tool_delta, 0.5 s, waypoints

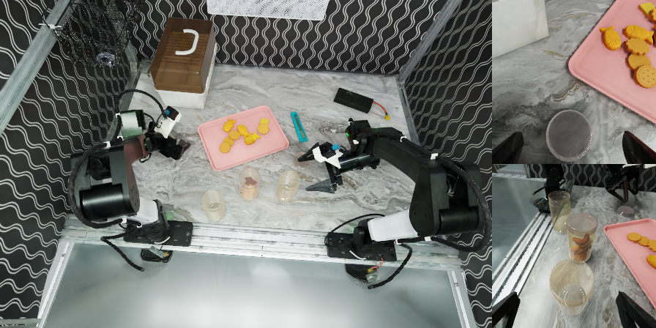R 187 706 356, -91 40 -13, -12 3 99, 92. L -221 783 526, 43 68 60, 82 -1 -57, 93. Camera 856, 2 88 48, 100 -2 0

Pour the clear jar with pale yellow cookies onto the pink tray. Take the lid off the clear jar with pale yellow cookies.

R505500497499500499501 L500500500500500500499
